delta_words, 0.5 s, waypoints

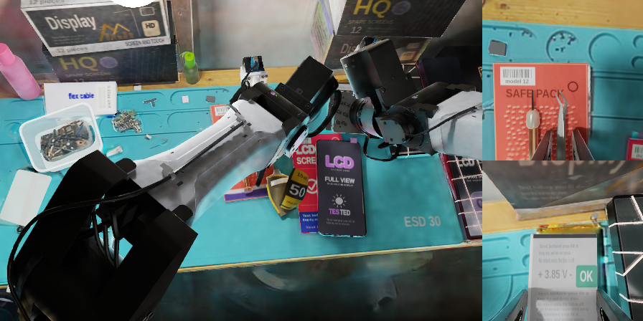R 226 635 334, 1 86 51, 100 1 -4, 66. L 53 630 281, -8 92 40, 99 2 16, 21. Camera 653, 5 94 35, 100 -5 0

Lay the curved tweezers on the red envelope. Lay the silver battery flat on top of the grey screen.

R right 5 down 5 near 5 tipnear 1 tipright 1 close 9 L left 1 up 5 cw 1 close 1
